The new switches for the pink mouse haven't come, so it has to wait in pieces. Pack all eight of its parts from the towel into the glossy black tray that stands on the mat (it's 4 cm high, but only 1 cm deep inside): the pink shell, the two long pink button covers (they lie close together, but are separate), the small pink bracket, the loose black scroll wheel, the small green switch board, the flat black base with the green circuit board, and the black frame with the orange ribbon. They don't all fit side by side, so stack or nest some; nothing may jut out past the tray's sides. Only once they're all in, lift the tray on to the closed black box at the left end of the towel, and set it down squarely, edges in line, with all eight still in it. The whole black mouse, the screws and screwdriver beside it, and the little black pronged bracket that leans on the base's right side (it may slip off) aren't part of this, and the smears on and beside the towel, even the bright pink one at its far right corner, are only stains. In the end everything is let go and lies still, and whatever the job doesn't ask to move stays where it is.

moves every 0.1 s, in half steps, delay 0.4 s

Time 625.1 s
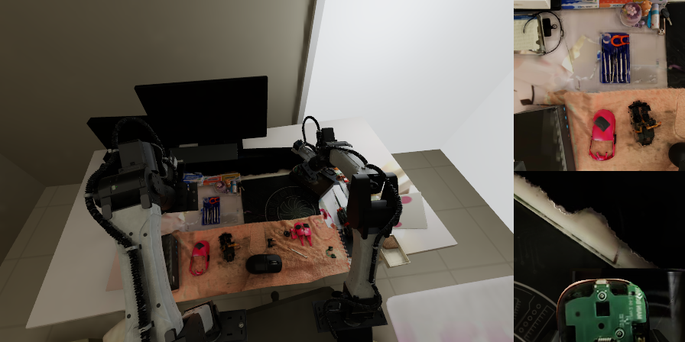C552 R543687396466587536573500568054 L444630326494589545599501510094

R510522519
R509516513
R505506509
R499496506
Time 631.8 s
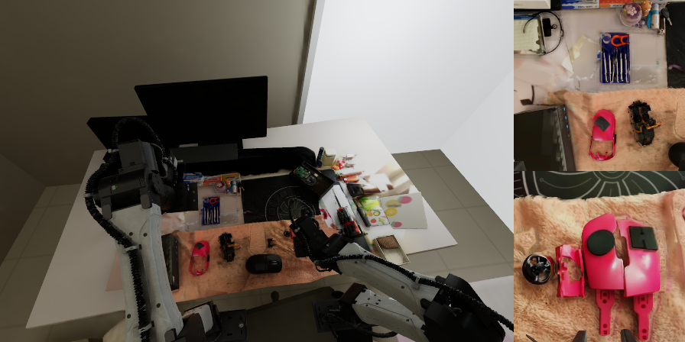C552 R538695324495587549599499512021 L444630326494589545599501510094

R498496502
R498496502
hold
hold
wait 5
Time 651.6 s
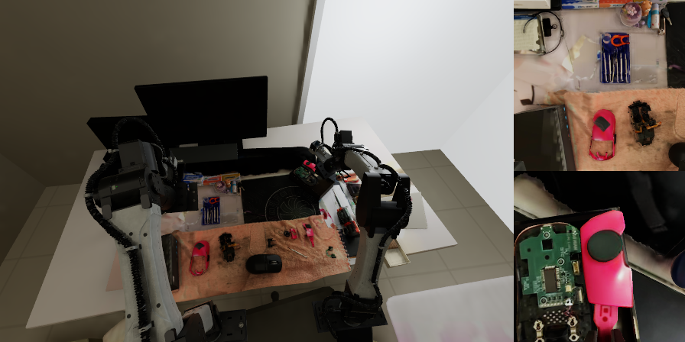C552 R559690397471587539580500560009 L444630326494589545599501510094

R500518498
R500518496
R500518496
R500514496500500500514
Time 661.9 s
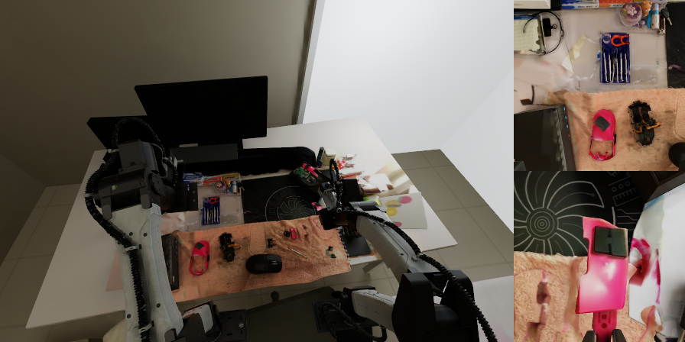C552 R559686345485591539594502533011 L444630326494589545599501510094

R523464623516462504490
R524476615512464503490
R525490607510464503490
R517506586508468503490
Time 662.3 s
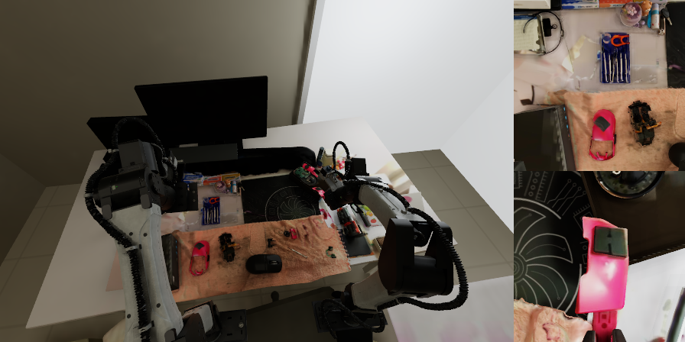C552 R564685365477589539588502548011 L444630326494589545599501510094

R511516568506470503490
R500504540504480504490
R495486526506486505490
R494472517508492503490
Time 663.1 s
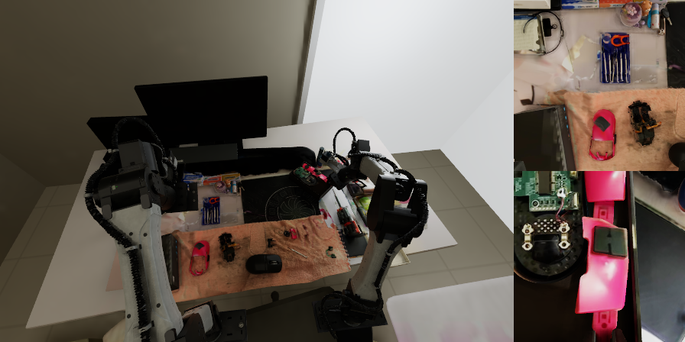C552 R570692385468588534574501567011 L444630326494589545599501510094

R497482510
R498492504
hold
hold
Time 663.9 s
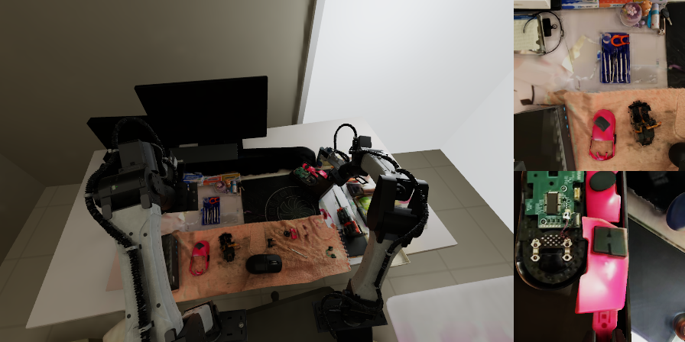C552 R570688387466587536573500568011 L444630326494589545599501510094

R498526502
R498532502
R498538502
R498538500
R498534498
R498528498
R498524498
R498520498
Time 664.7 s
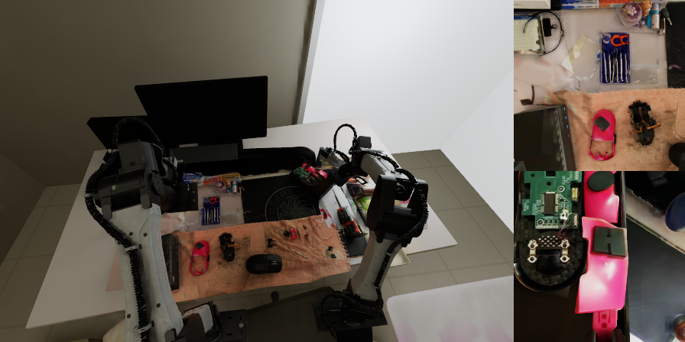C552 R570689388466587536573500568011 L444630326494589545599501510094

R498512500
R500504502500502500514
R500500502500502500505
R502500500
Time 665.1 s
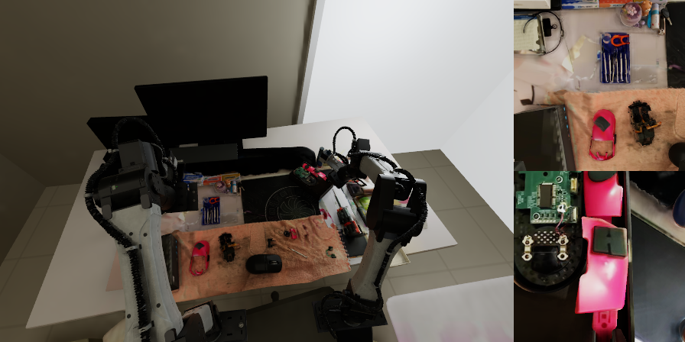C552 R570692387466587536573501568011 L444630326494589545599501510094

hold
hold
hold
hold
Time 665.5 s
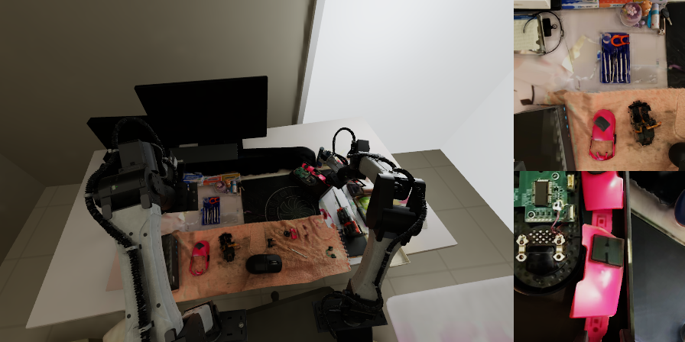C552 R570692388466587537573500568016 L444630326494589545599501510094

R500478498
R500454498
R498418496
R496380496
R471378467500490496500
R445390428499480492500
R416418388497466488500
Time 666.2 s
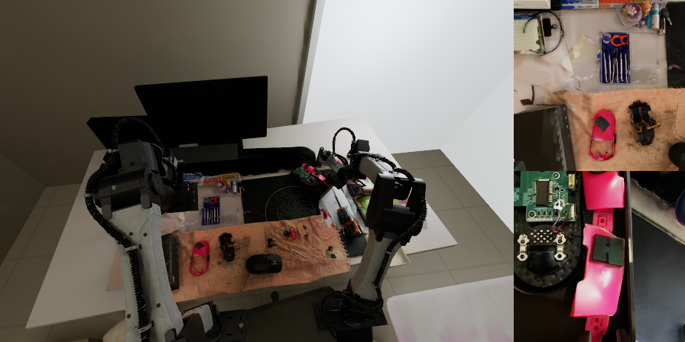C552 R570691387466587535573502568016 L444630326494589545599501510094

R402446369496458483500
R404482361494454481508
R414504368494452479508
R421516373496452477516
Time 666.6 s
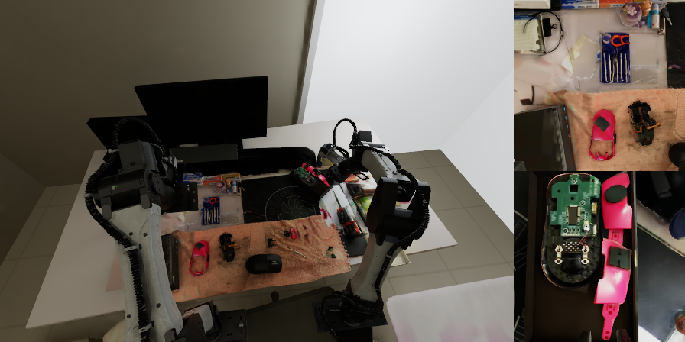C552 R563678383464587533569501572016 L444630326494589545599501510094

R425520379498452478511
R426520385502452478516
R427522392504454480511
R430526400506454481515
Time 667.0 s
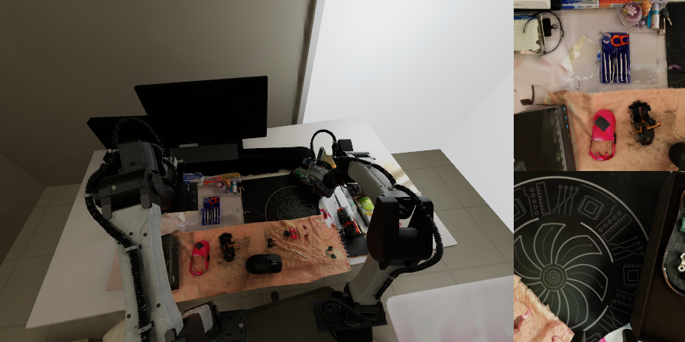C552 R545681361463591519550502587028 L444630326494589545599501510094

R431530410508456483510
R456532443512464485506
R477534473511474489500
R498516502515486494500
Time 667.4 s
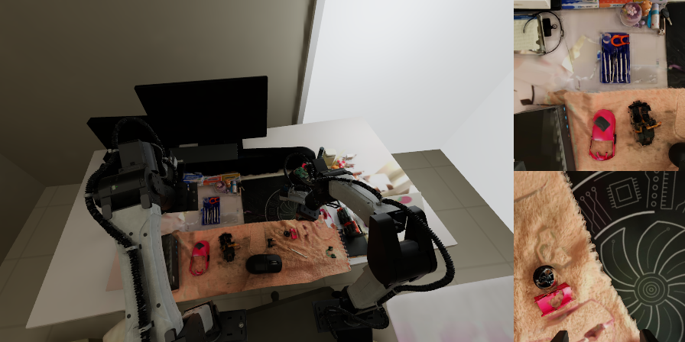C552 R531689340468595503526506597048 L444630326494589545599501510094

R505504513513492495500
R507498511511494495500
R507496507509494495500
R508496505507494495500
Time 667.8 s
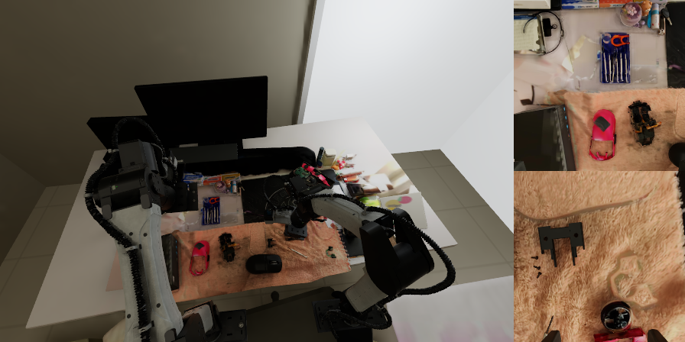C552 R523695331472596498510505599053 L444630326494589545599501510094

R508496503505494494500
R508496501505496494500
R506496499
R502496498
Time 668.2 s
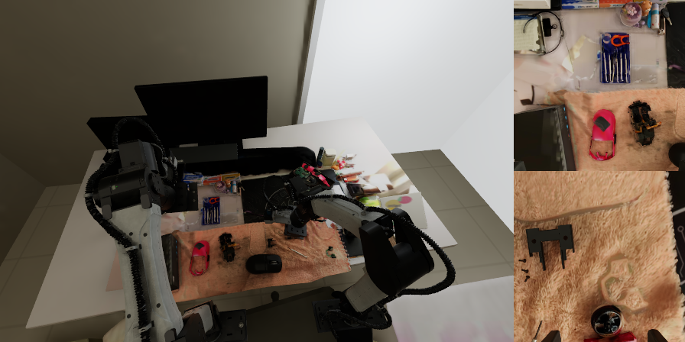C552 R523695332472596500510502600053 L444630326494589545599501510094

R500494498
R500494498
R500494500
R500494500
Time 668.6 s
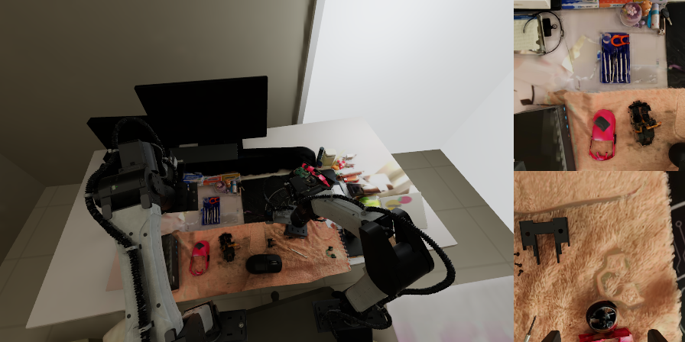C552 R524696332474597502508500600053 L444630326494589545599501510094

R500494500
R500496500
hold
hold
hold
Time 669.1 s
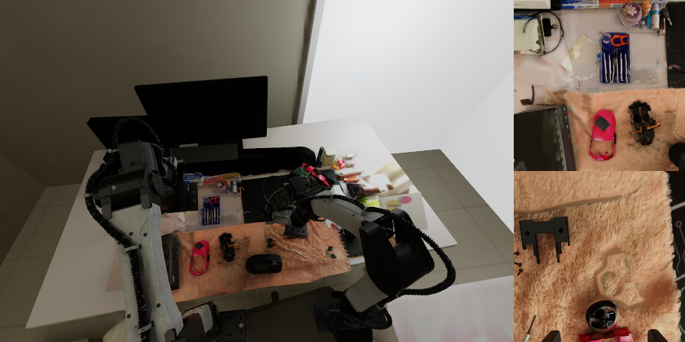C552 R524695332474597502508500600053 L444630326494589545599501510094

R502512498
R504524496
R504530498
R502532504
R497526512
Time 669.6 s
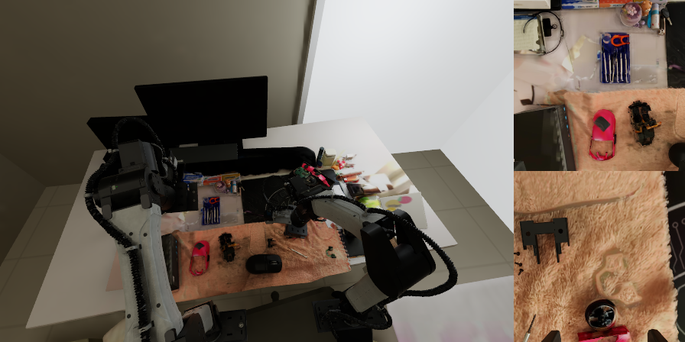C552 R524695332474597502508499600053 L444630326494589545599501510094

R495526512
R495522512
R497520510
R497518508
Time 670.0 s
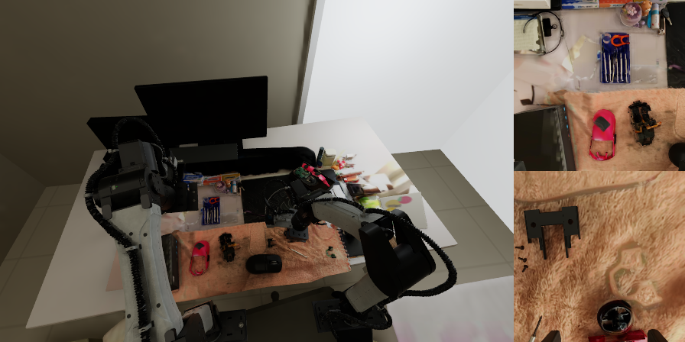C552 R525699330475597501507501600053 L444630326494589545599501510094

R500518504
R500518504
R500518504
R500516502
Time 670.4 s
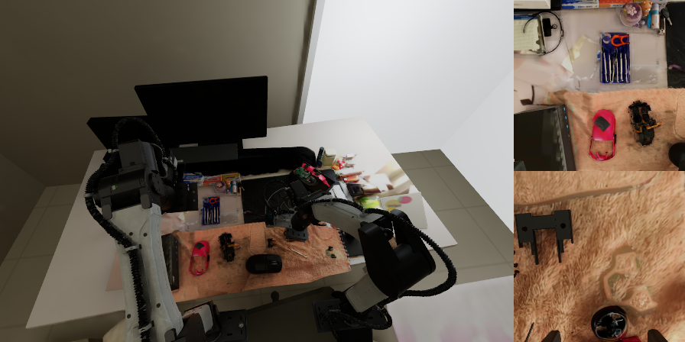C552 R525699331474597503507499600053 L444630326494589545599501510094

R500508502
hold
hold
hold
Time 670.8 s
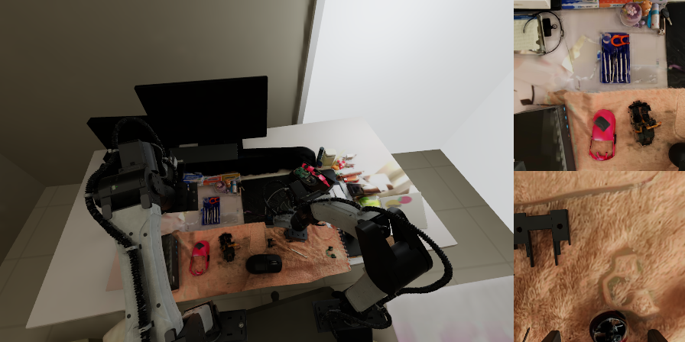C552 R525701331475597502507500600053 L444630326494589545599501510094

hold
hold
R500500500498500500462
R500500498498500500462
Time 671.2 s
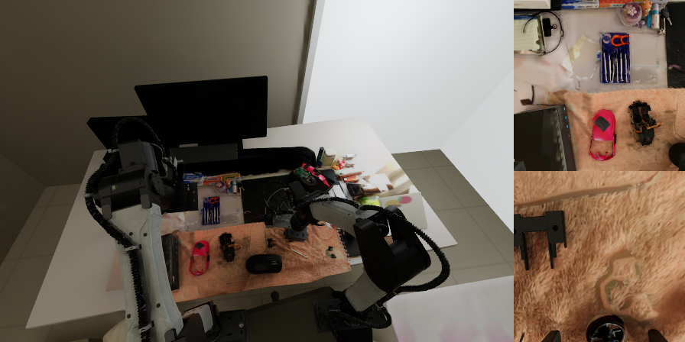C552 R525701332474597502507499600053 L444630326494589545599501510094

R500500498498500500479
R498500500498500500492
R498498500498500500492
R498498500498500500492
R498480500
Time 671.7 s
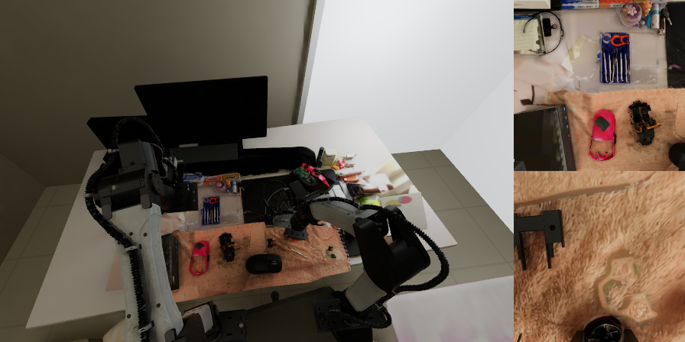C552 R525701332474597502507499600023 L444630326494589545599501510094

R498460500
R501436506500512500490
R505416513502524502490
R512402523502550502490
R521394530504572500490
R530404543504588500490
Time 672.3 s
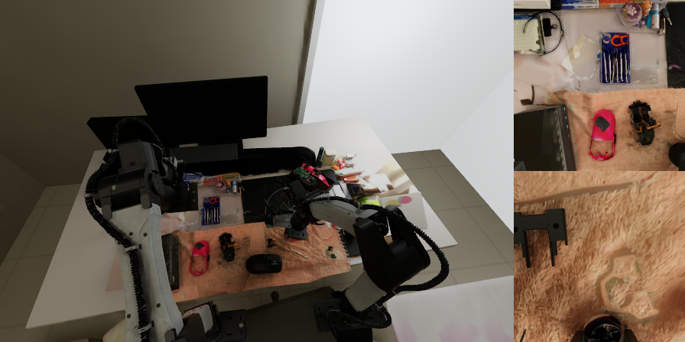C552 R525700332475597501507501600023 L444630326494589545599501510094

R541418551502596498490
R552440562502600498490
R555456570502602496490
R556470576504602496490
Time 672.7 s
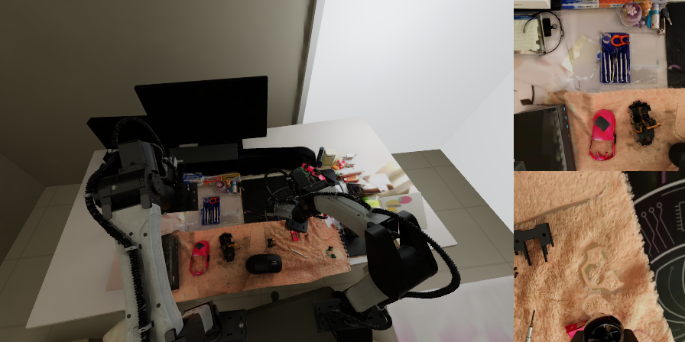C552 R526688337475596507531501595023 L444630326494589545599501510094

R556480580502600496490
R555488582502600496490
R557486585504602496490
R555482586507602495490
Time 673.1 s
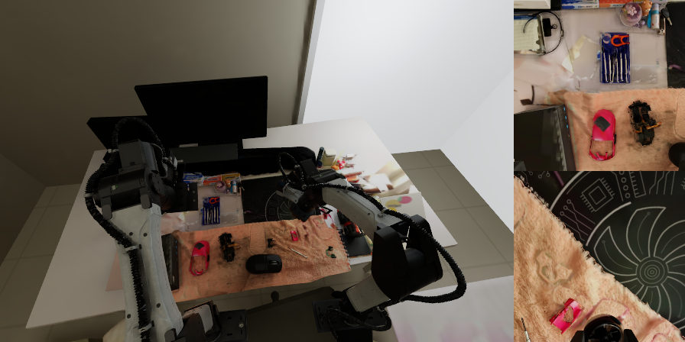C552 R533682346481597517570501571023 L444630326494589545599501510094

R557480587507602495490
R559482585507602495490
R562484581507602495490
R562496573505604494490
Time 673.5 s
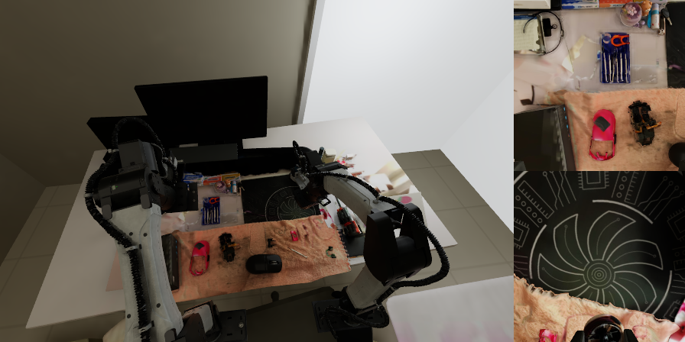C552 R541684358491597521595502532023 L444630326494589545599501510094

R561506571505604492490
R554520556503596492490
R547526545503588492490
R535512526505564492490
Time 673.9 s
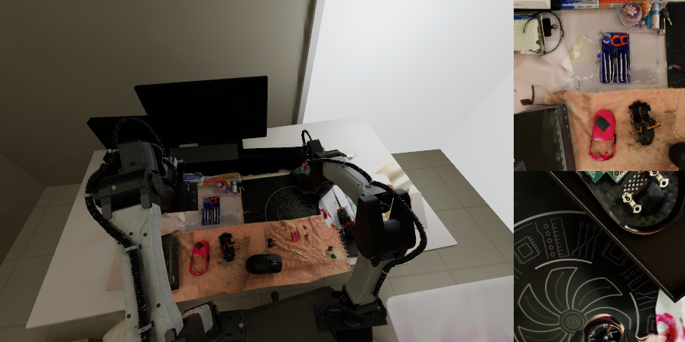C552 R548684371501597523599502487023 L444630326494589545599501510094

R527496515507542493490
R519482510507526491490
R517478510507516491490
R517478510507512491490
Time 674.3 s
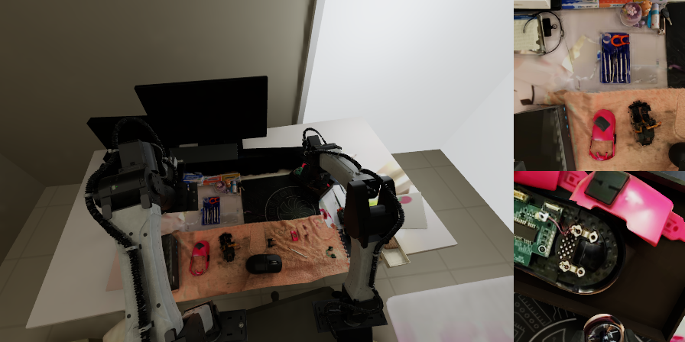C552 R553691378511598518586500450023 L444630326494589545599501510094

R515482508505510492490
R512484505505508492490
R508488505505504494490
R506492501
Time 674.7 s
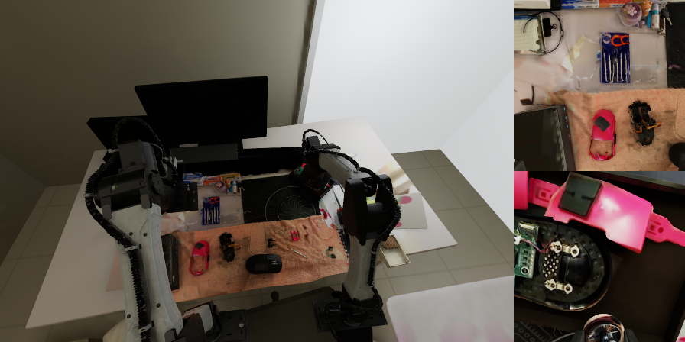C552 R554690379513598518582500443023 L444630326494589545599501510094

R502494500
R498494500
R498494500
R498496500
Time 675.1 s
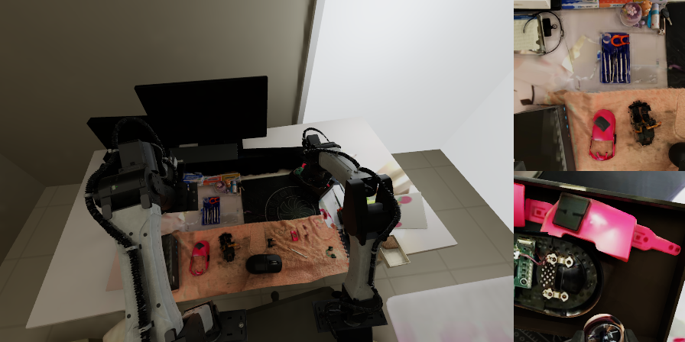C552 R556689380517597519580498440023 L444630326494589545599501510094

R498496500
R498496500
R498496500
R498496500
R498496500
R498496500
R498496500
R498496500
R498496500
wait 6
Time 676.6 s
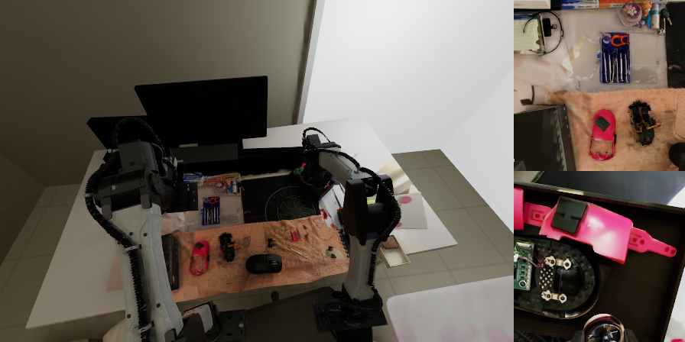C552 R556689380517597520580498440023 L444630326494589545599501510094

R501506492498504502490
R503508486498508502490
R503508488498508502490
R501508490498506502490
R500516496
R500528496
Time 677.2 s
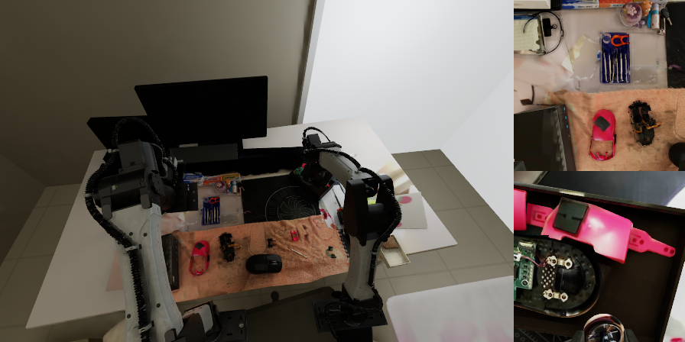C552 R556688379517597520580498440023 L444630326494589545599501510094

R500532496
R498530500
R497522506504504502490
R497516508504504502490
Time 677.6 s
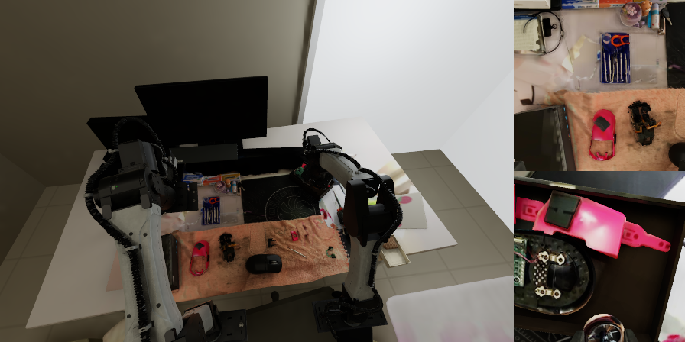C552 R556690378517597518580497440023 L444630326494589545599501510094

R497514508502504502490
R497510508502504502490
R497510506
R497510506
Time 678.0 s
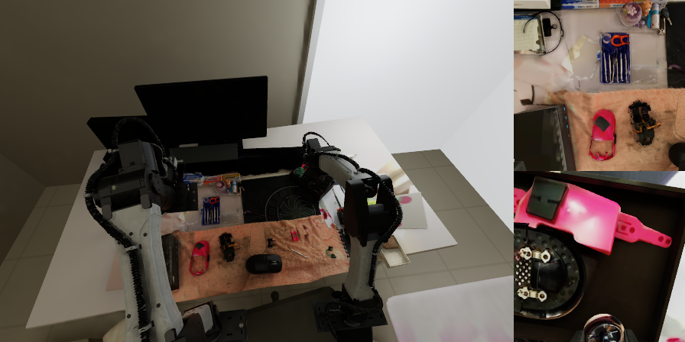C552 R557692377517597517580497440023 L444630326494589545599501510094

R497510506502504502514
R500510504500504502506
R500510500
R500510498
R500510498
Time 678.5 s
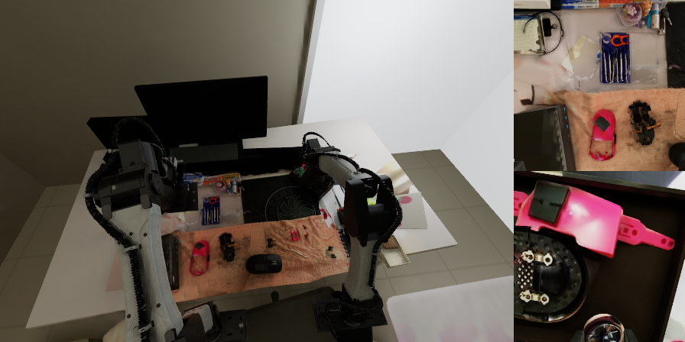C552 R556692378517597519579498439025 L444630326494589545599501510094

R500510498
R500510498
R500488498
R500464498
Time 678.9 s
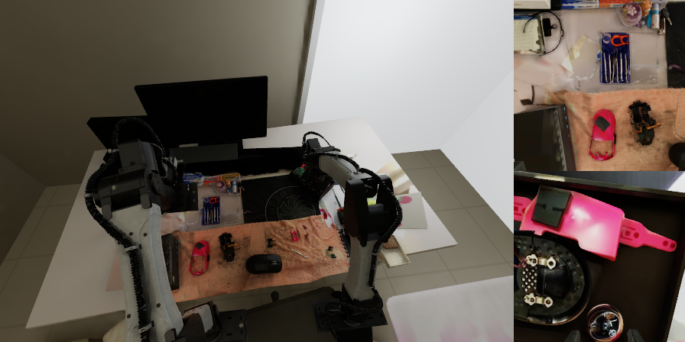C552 R556692378517597519578499438029 L444630326494589545599501510094

R500428496
R500394496
R505398470496480500500
R508412441494462497500
R512436411490438495500
R513450401490420495500
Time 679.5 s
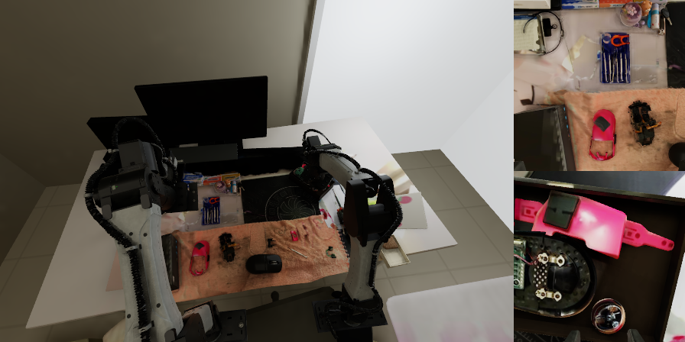C552 R556686380516597520578500438029 L444630326494589545599501510094

R511466401492408495500
R508478410494402495500
R505488416496400496500
R500488428500398498500
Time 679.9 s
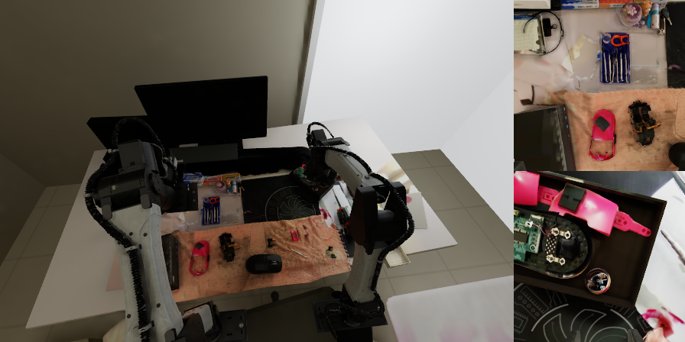C552 R557678371513597520589498454029 L444630326494589545599501510094

R499492432502396498505
R499496434504396498505
R499502434504396500508
R499506434504394500505
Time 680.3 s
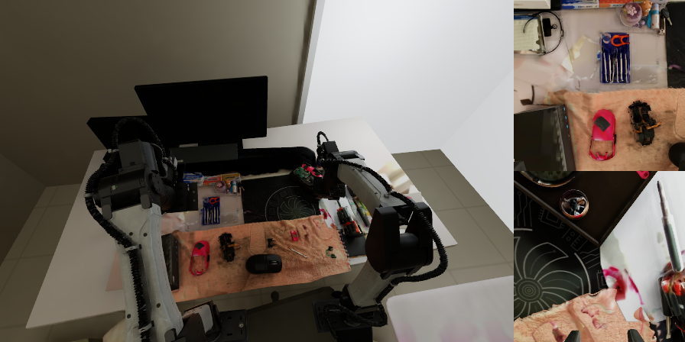C552 R559679355506598516600494496029 L444630326494589545599501510094

R497508433504394500507
R497510433504394500505
R495510433504394502507
R497512431504394502505
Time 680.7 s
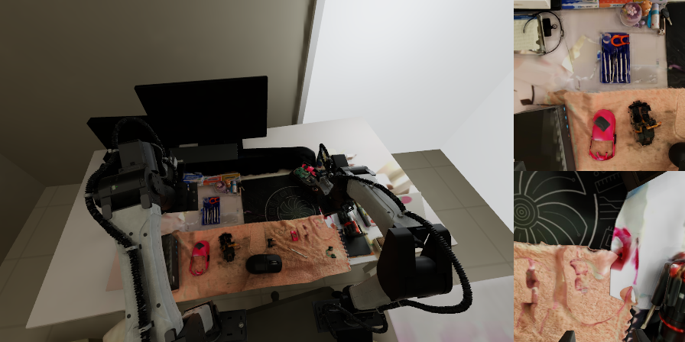C552 R560682343499599514591495540038 L444630326494589545599501510094

R498514429502394502507
R498514425502394502500
R498520427500396502506
R498526427498396502500
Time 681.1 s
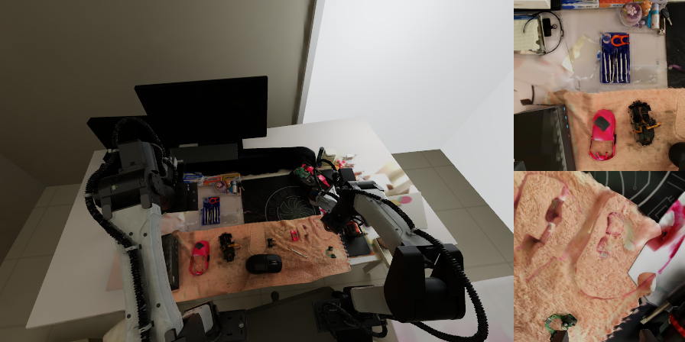C552 R561686331493599509564497577046 L444630326494589545599501510094

R496536441498402502500
R495542457498410504500
R494526477502434504500
R495510493504458504500
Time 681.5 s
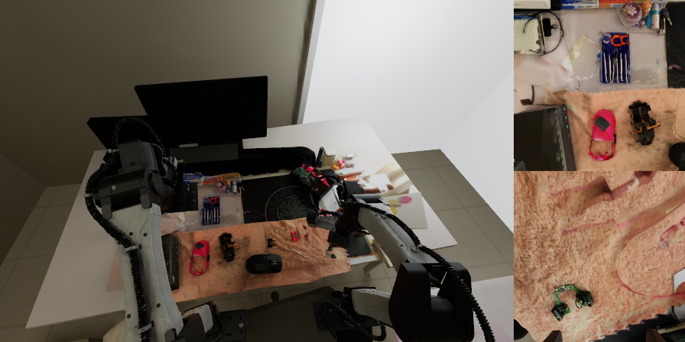C552 R562691320491600504522498597053 L444630326494589545599501510094

R494500499504476504500
R494498495500484504500
R495498493500488504500
R495498491498490504500
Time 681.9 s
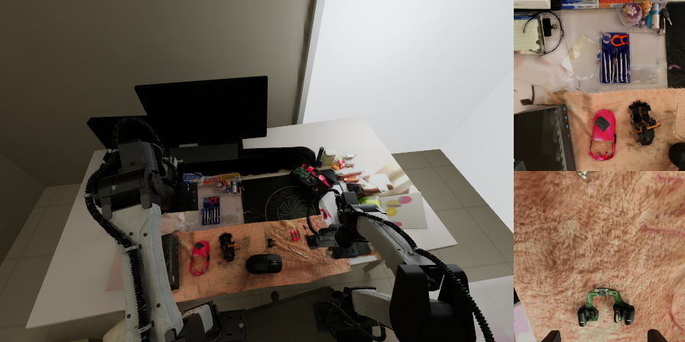C552 R562696315491600499490500599053 L444630326494589545599501510094

R495498491498494504500
R495498491
R497498492
R499498492
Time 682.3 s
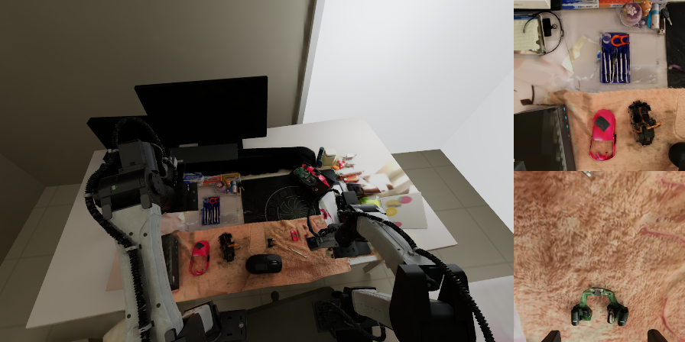C552 R562696316491600500485499599053 L444630326494589545599501510094

R499500492
R499500492
R501500492
R501500494
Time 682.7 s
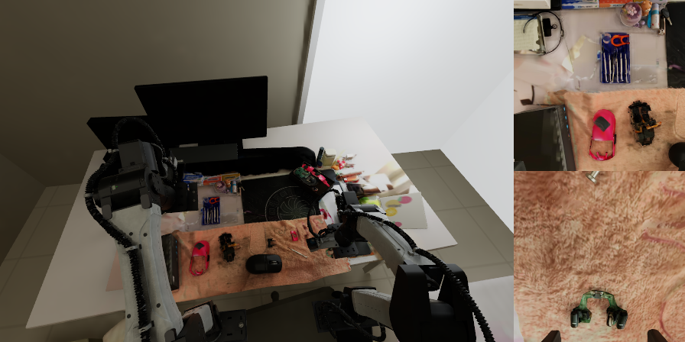C552 R561696316489599500483498598053 L444630326494589545599501510094

R500498496
hold
hold
hold
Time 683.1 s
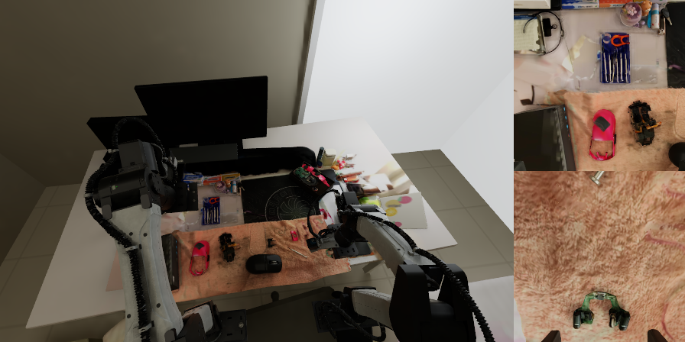C552 R561696315489599499483499598053 L444630326494589545599501510094

hold
hold
hold
hold
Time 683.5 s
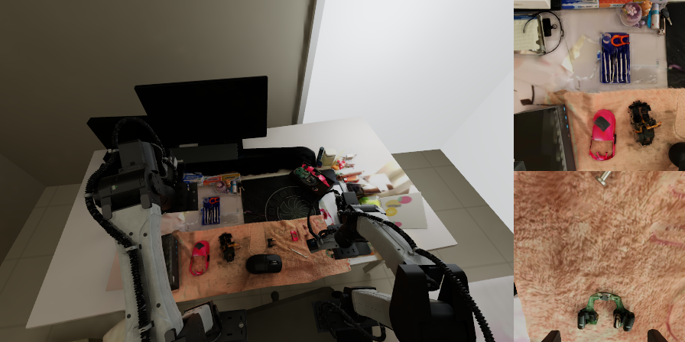C552 R561696315489599498483500599053 L444630326494589545599501510094

hold
R504512502500504500500
R508522505500508500500
R508532505500508500500
R507536511502508498500
R504534517504504498500
R502530518506504499500
R502520520506504499500
R502516518
R502512516
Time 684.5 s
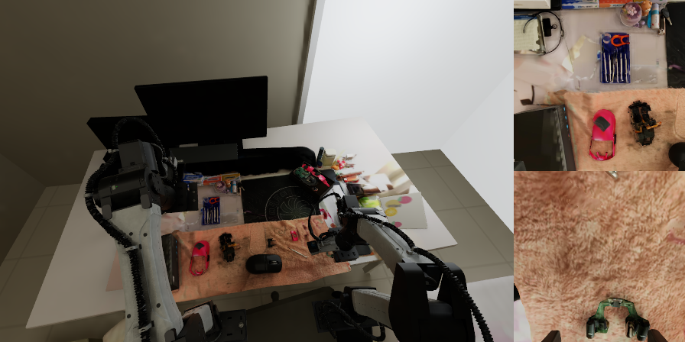C552 R562699313489599497485502599053 L444630326494589545599501510094

R502512514
R503512512
R503512510
R503508508
